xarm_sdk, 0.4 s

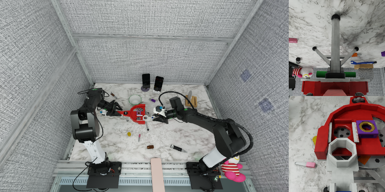R 287 -4 140, 2 87 -49, 100 -2 1, 26. L 332 235 134, -1 -70 -71, 100 -2 1, 43. Camera -100 82 882, 62 -2 -79, 0 -100 2
right.set_servo_cartesian([287.4, -3.8, 140.1, 179.3, -61.0, 89.7])
right.set_gripper_position(222)
left.set_servo_cartesian([332.2, 235.2, 134.5, 179.3, 44.5, 88.6])
left.set_gripper_position(370)

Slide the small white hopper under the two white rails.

right.set_servo_cartesian([288.6, -3.5, 137.8, 179.6, -60.8, 89.1])
right.set_gripper_position(0)
left.set_servo_cartesian([332.1, 235.3, 134.4, 179.5, 44.5, 88.7])
left.set_gripper_position(360)
